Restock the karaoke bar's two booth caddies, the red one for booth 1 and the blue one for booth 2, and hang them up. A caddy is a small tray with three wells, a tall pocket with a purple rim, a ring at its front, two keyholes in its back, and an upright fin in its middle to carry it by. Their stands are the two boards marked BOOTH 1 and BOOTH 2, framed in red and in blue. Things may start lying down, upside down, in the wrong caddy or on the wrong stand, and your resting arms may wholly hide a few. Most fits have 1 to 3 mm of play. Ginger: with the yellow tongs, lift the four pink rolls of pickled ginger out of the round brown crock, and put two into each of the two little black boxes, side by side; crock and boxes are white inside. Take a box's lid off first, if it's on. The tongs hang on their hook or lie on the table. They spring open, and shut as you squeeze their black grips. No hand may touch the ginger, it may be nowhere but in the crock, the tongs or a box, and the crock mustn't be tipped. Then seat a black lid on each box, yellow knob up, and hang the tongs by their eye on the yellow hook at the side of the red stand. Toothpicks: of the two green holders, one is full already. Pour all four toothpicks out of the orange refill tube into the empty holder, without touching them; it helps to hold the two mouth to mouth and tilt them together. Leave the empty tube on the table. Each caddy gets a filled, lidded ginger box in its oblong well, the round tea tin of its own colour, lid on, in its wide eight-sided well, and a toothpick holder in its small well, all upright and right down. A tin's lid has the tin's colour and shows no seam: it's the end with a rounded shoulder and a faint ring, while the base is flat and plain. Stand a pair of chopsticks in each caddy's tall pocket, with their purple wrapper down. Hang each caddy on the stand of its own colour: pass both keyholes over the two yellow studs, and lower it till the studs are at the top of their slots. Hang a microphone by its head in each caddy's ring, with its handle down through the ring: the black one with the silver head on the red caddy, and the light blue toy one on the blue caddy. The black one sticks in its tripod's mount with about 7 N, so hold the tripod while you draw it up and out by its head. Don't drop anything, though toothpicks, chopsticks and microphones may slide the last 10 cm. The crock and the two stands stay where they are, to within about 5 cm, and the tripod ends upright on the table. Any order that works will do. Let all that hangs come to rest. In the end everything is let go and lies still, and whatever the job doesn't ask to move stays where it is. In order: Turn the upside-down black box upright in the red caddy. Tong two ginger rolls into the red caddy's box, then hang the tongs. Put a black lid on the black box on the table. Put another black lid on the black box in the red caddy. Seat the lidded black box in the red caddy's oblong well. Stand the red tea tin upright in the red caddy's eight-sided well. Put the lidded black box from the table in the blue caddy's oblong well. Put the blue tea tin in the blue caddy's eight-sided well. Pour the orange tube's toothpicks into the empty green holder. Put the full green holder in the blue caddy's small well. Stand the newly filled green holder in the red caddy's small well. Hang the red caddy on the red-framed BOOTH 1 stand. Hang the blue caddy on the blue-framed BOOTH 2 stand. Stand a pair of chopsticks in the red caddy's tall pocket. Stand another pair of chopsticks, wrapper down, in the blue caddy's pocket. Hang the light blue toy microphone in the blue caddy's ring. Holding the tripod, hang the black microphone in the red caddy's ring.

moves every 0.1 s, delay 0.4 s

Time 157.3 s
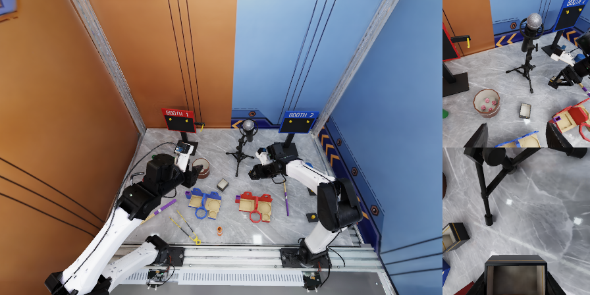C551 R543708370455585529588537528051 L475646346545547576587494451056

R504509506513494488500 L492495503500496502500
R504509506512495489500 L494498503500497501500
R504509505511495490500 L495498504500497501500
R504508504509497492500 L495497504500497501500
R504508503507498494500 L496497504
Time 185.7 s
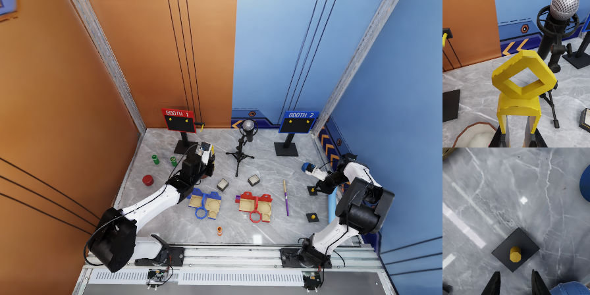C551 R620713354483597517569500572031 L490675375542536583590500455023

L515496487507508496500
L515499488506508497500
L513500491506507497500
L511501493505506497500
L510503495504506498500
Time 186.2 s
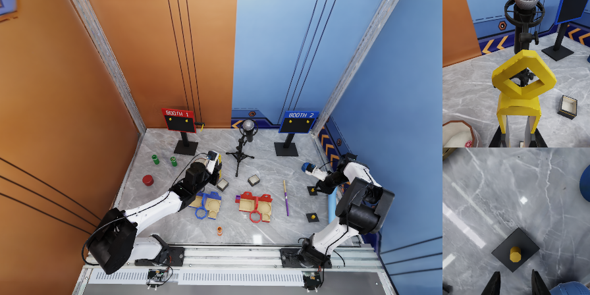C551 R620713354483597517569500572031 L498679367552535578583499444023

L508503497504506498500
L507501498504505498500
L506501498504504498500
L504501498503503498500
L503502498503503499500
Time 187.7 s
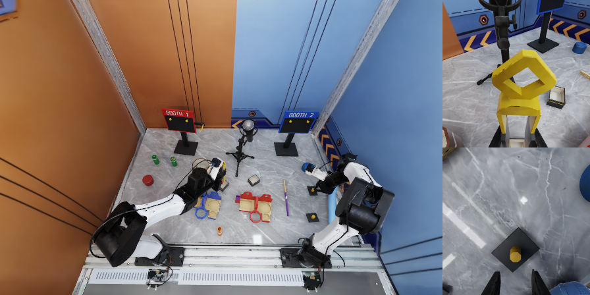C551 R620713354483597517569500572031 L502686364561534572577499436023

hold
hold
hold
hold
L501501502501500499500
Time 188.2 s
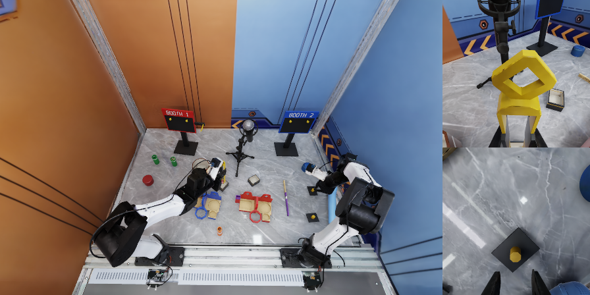C551 R620713354483597517569500572031 L502686364562532572576500435023

L502502504502501499500
L503506505
L503510505
L503511504
L503511503
L503510503
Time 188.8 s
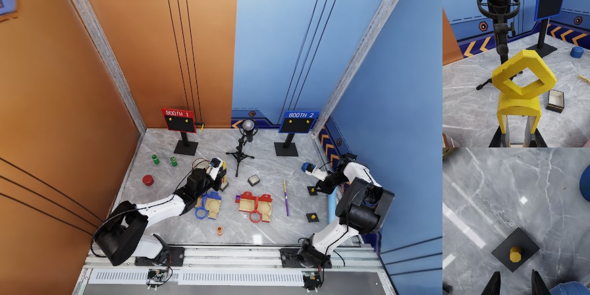C551 R620713354483597517569500572031 L503686364562530572576500435023

L503510502
L502506501
L502505501
L503505501
L503509501499501500500
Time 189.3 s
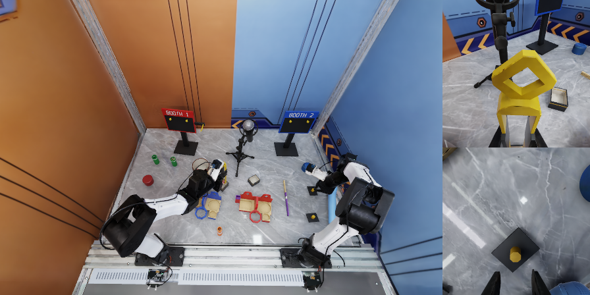C551 R620713354483597517569500572031 L504690365563530572575500434023

L502511500
L501510500498500501500
L501507500
L501504500
L501503500
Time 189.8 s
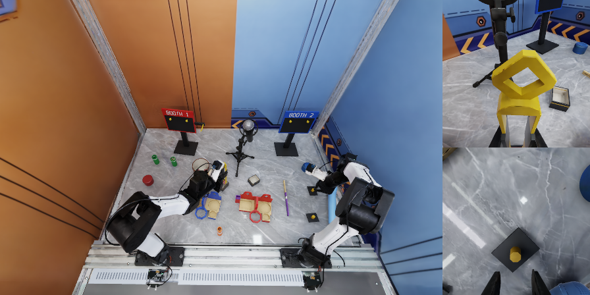C551 R620713354483597517569500572031 L504693366563530572575500434023

L501503500
L500503500
L500503500
L500503500
L500502500
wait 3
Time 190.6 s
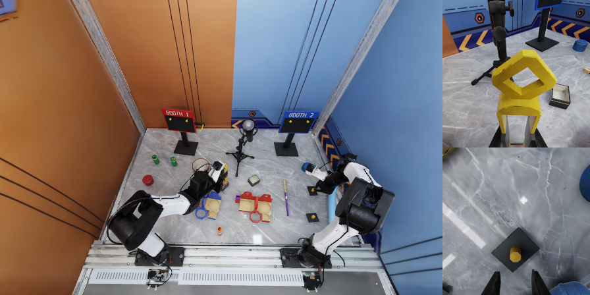C551 R620713354483597517569500572031 L504694366563531571575500434023

L500500500500500500514
hold
L500500500500500500496
L500501500500500500488
L500501500500500500493
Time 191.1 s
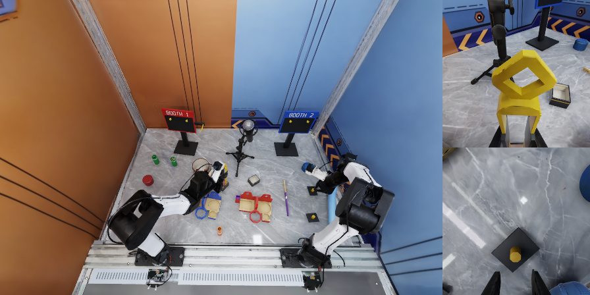C551 R620713354483597517569500572031 L504695366563531571575500434026

hold
hold
hold
hold
hold
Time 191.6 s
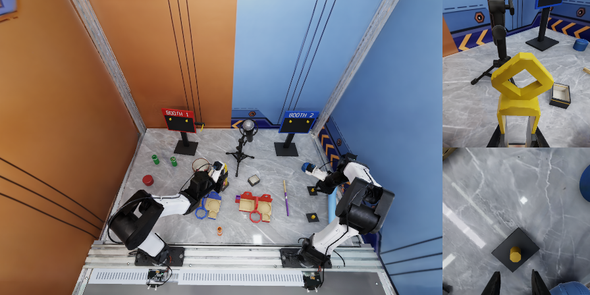C551 R620713354483597517569500572031 L504695366563531571575500434026

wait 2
L498497499498500501500
L497494497497500503500
L497487497497500503500
L498477498
L497473501499498501500
L494475502498496502500
L488472503498492502500
L484466504498488502500
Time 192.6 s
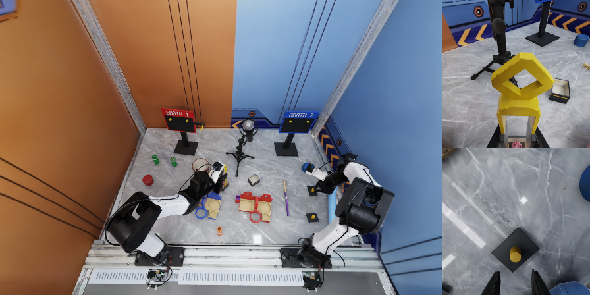C551 R620713354483597517569500572031 L504695365562535570575500434026

L471457509500482500500
L459453515502478498500
L451465517502477498487
L448478518501477499487
L459489513500483500492
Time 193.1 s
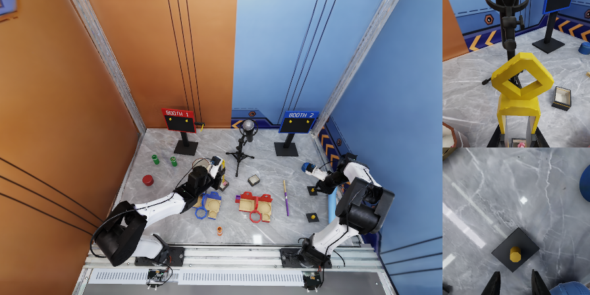C551 R620713354483597517569500572031 L500684366556535575580501440026

L466493510500485499494
L470494508500487499494
L475495506500489499494
L476498504500490499514
L479500502500491500508
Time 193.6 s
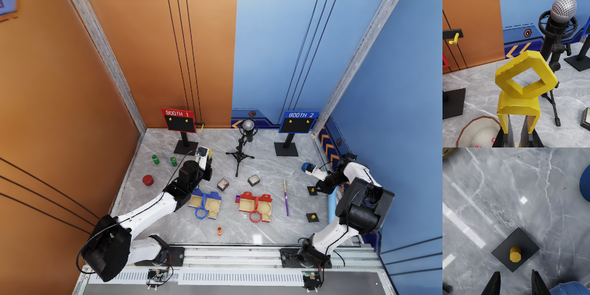C551 R620713354483597517569500572031 L485674372537531588592501461019

L481500502500492500500
L483498502501493499500
L485498502501493499500
L486498502501494499500
L487498502501494499500
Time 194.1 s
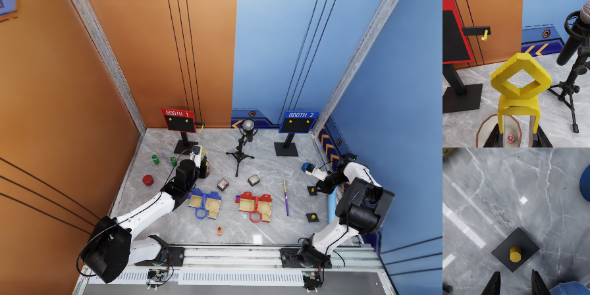C551 R620713354483597517569500572031 L478675375526531591596500472029

L488498502501495499500
L489499501501495499500
L492498501501496499500
L494497501501497499500
L495496501
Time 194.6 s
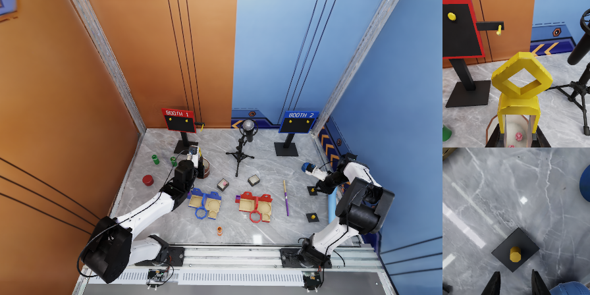C551 R620713354483597517569500572031 L474677376521532592598501478028

L495496501
L495497501
L495497501
L496497500
L498497500
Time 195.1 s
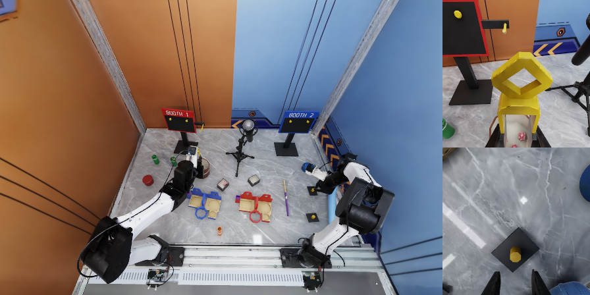C551 R620713354483597517569500572031 L472677376519532593598501480028

L499497499
L499497499
L500497499
L500498499
hold
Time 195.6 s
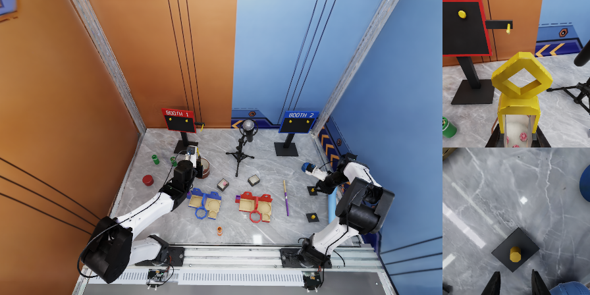C551 R620713354483597517569500572031 L471677376517532593598500482028

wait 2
L501499508
L502498516501500500500
L503497519
L506493520503501499500
L507493514504502498500
L506496510504502498500
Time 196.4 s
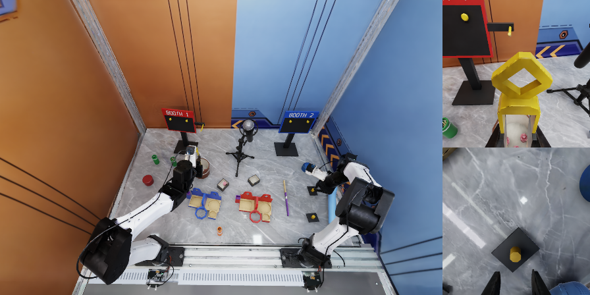C551 R620713354483597517569500572031 L471677377517531594598500482028

L506501507503502499500
L505505505502502499500
L505511503
L505515502
L505516501
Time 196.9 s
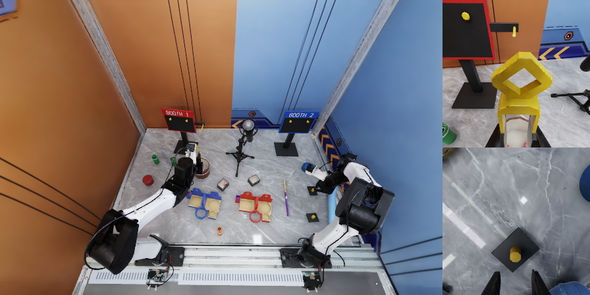C551 R620713354483597517569500572031 L471677381515530594599499484028

L506515500
L505514499
L505514499
L504514500
L505513500
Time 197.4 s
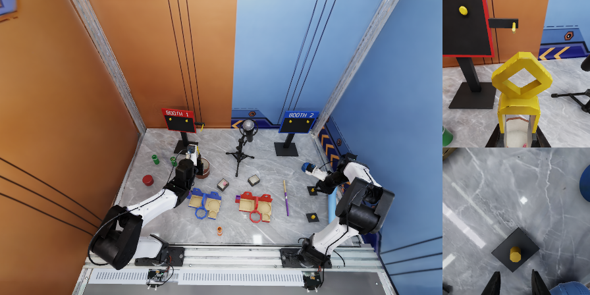C551 R620713354483597517569500572031 L471681381515529594599499484028

L505510500
L505509500500502501500
L505510499
L505512499498502501500
L505513499498502502500
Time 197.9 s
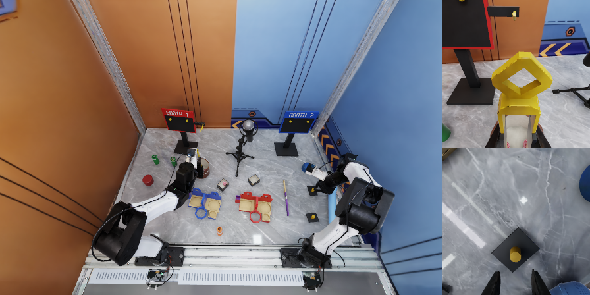C551 R620713354483597517569500572031 L470685381515529594599499484028

L505509499498502501500
L505508499499502501500
L505507499
L505507500
L505506500
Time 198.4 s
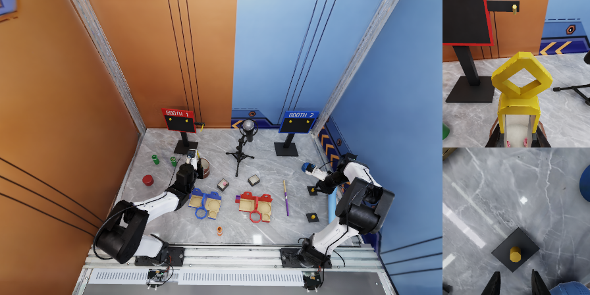C551 R620713354483597517569500572031 L470687380515529594599499484028

L504505500
L503503500
L503501500
L502501500
hold
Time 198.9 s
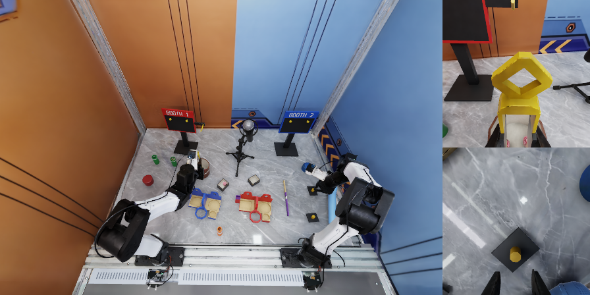C551 R620713354483597517569500572031 L471688380516530594599499484028

hold
hold
hold
L499501502
L499501505502500499500
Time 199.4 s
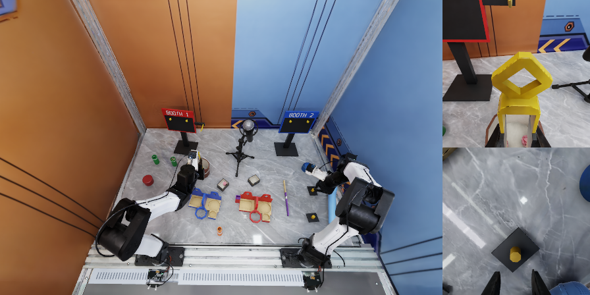C551 R620713354483597517569500572031 L471689380517530594599499483028

L499505505
L500506503
L498505502
L498503502501499500500
L498503502
L497505501500499500500
L497506500
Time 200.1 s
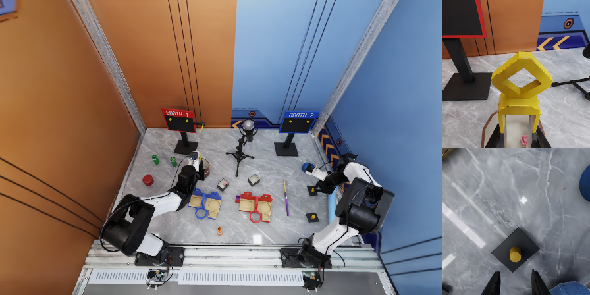C551 R620713354483597517569500572031 L472692381518530594598499482028

L497503500
L498500501
L498499502
L498499501
L498499501500499500491
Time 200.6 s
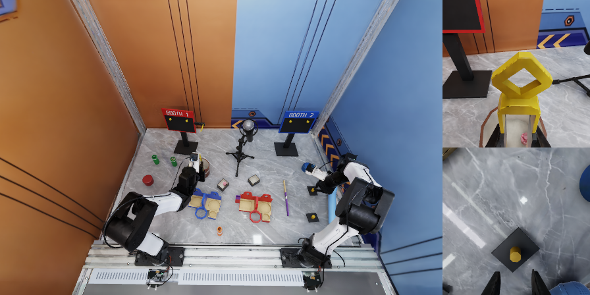C551 R620713354483597517569500572031 L472694381518530594598500482028

L498499501500499500491
L498499501499499500495
L498499501
L498499501
L499499501500500500506
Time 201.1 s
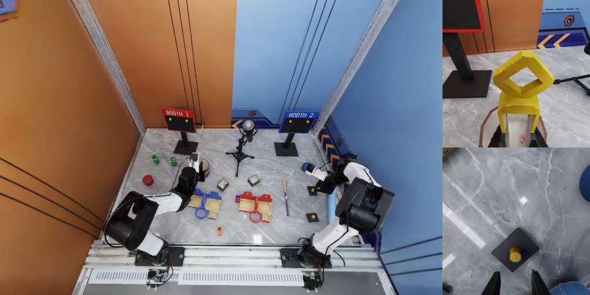C551 R620713354483597517569500572031 L472694381518530594598500482024

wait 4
L499495499497500502500
L498490498494500503500
L498480498495500502500
L499472499497500501500
L500472499
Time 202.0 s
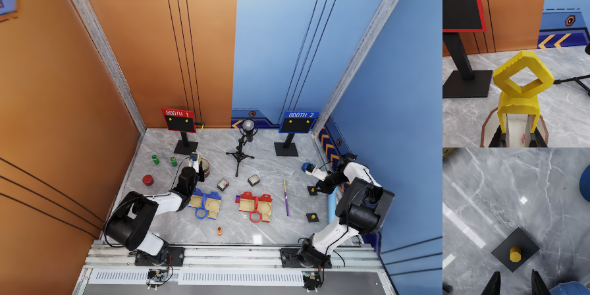C551 R620713354483597517569500572031 L472694381517530594598500482023

L501475498497500501500
L507473495496505502500
L512470493496510502500
L522460488501515499500
L529454485507518497500
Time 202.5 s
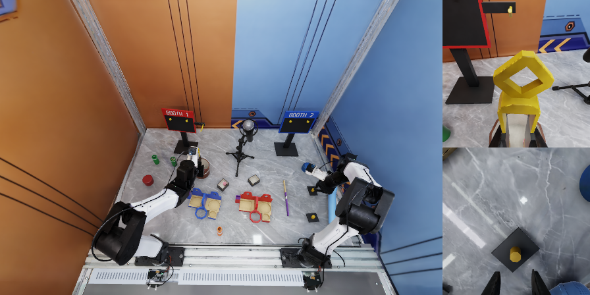C551 R620713354483597517569500572031 L471684382516533593598501483023

L536472478506519497500
L541490475505519498500
L544504472503519499500
L541515472502518500500
L538516472503517499500
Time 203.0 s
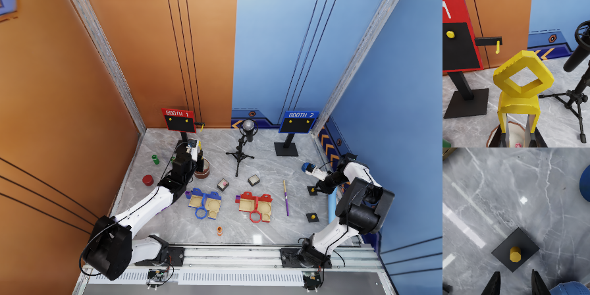C551 R620713354483597517569500572031 L475669379527530591596499472023

L530509478504513498500
L528507481505513498500
L526507484505512498500
L522506488505510498500
L519512490504510498500
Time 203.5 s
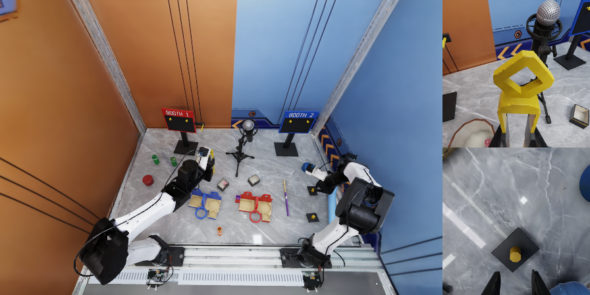C551 R620713354483597517569500572031 L490673369546531583588499452023

L516513492503509499500
L514512493503508499500
L512510495503507499500
L511508496503506498500
L509507497503505498500
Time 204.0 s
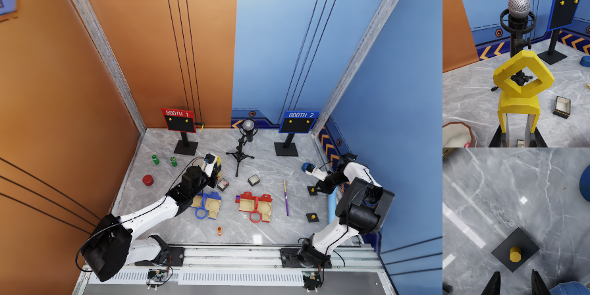C551 R620713354483597517569500572031 L497678364556529578581500442023

L507507497503505499500
L505506497502504499500
L505508497502504499500
L504509498501503500500
L503510498
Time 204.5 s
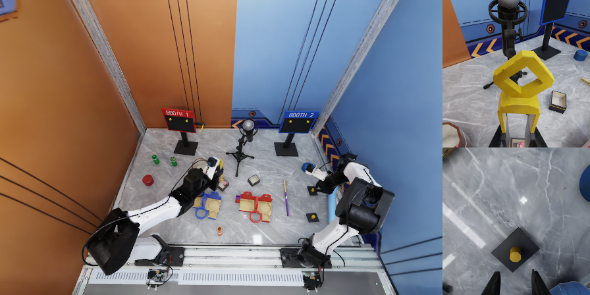C551 R620713354483597517569500572031 L499682363560530575578500438023

L503507498
L502504498
L502503498
L502502498
L502502498
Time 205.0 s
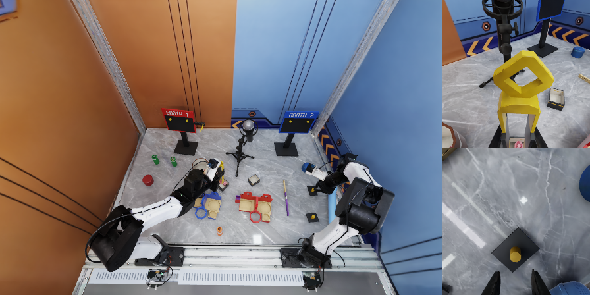C551 R620713354483597517569500572031 L500685363561530573577500436023

L502502498
L502502499
L502501499
hold
hold
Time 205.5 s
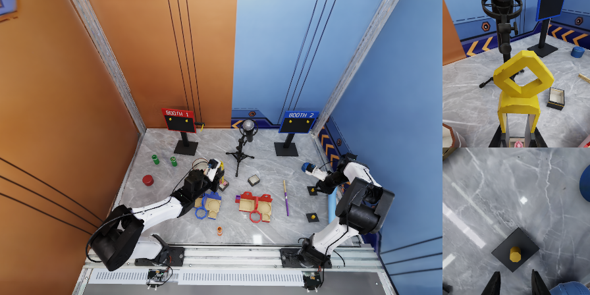C551 R620713354483597517569500572031 L500685363562530573576500435023

hold
hold
hold
hold
L501502500
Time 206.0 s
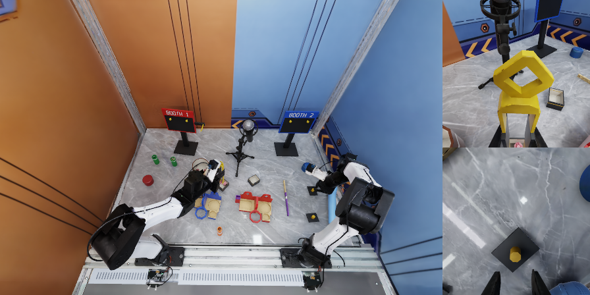C551 R620713354483597517569500572031 L501685362562528573576500435023

L502504500501500499500
L502507499
L501509498500500499500
L500505498
L498501499
L498501500
L499502500502500498500
L500505500
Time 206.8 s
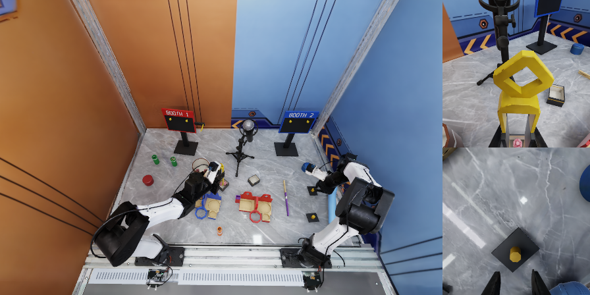C551 R620713354483597517569500572031 L501689362562529572576500435023

L500506501
L501505501
L501503501501499499500
L500502501
L499504501500499500500
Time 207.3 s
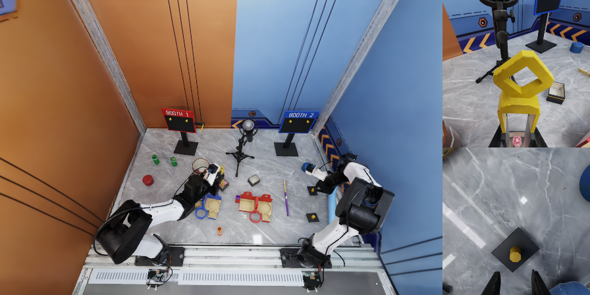C551 R620713354483597517569500572031 L500692361563529572575500434023

L499504501
L499503501
hold
L499499502
L499499502
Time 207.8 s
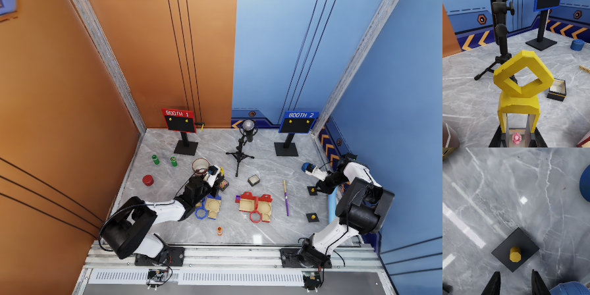C551 R620713354483597517569500572031 L500694361563529572575500434023

hold
L500499501500499500514
hold
L500499501500500500495
L499500501500499500488
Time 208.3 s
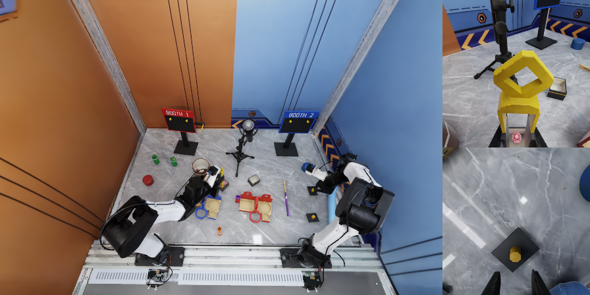C551 R620713354483597517569500572031 L500695361563529572575500434023

L499500501500500500494
hold
hold
hold
hold
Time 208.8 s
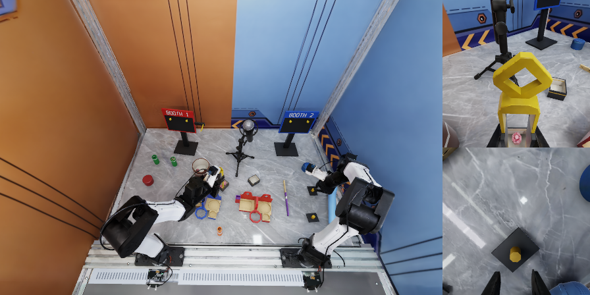C551 R620713354483597517569500572031 L500695361563529572575500434026

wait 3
L500498500498500501500
L499496499497500502500
L500489499497500502500
L501480500
L501475501
L501477500
L504481495498505501500
L507482491497510502500
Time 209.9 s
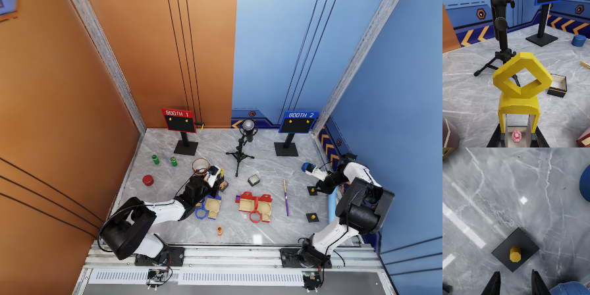C551 R620713354483597517569500572031 L500694361562532571575500434026

L506477490498518501500
L504472491499524501500
L494470498500527500500
L488471501501530500500
L480480504500530500487
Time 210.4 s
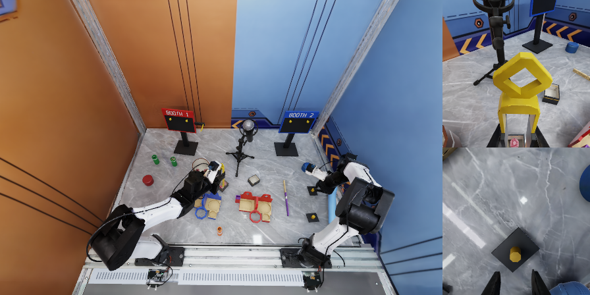C551 R620713354483597517569500572031 L501686361566531568572500431026

L478489504499531501487
L489500496497525501492
L488503494496525500494
L485503495496526500494
L478501505496525499494
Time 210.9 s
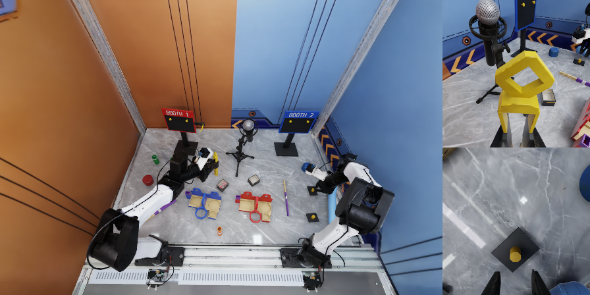C551 R620713354483597517569500572031 L493674368580529552554502416020

L474501508496523499504
L481503500495522498514
L486503495495521497508
L489503491495518496500
L491501491494516496500
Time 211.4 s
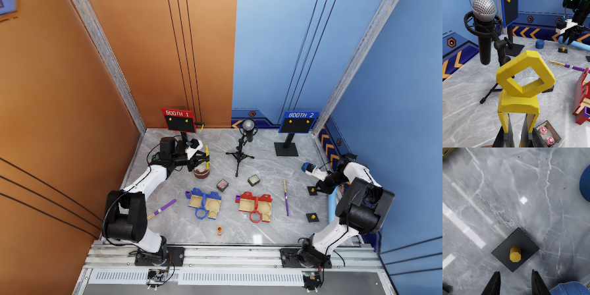C551 R620713354483597517569500572031 L483675377589532533533503406019

L496499486494512496500
L497497487494510495500
L498497487493508495500
L498495493494506495500
L498496494493505495500
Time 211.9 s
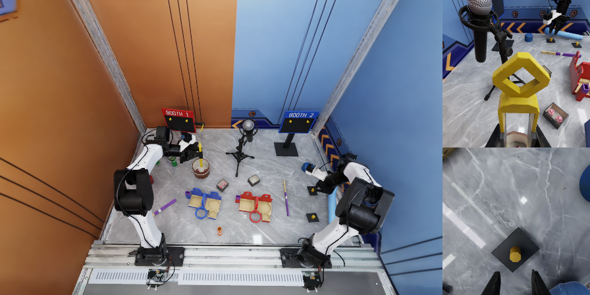C551 R620713354483597517569500572031 L476677384593534516515505401028

L499495494493504494500
L499494496493503494500
L499495496493502494500
L500494496493502494500
L501493494493502494500
